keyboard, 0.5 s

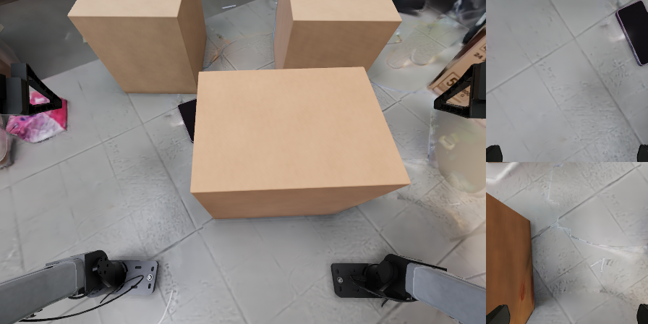R 361 246 212, 0 89 46, 100 1 -2, 92. L -353 253 220, 1 90 44, 100 -1 1, 92. Camera 554, 0 91 41, 100 0 0

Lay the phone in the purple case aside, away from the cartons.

L> d33 f34 w32 k4 q4 l1
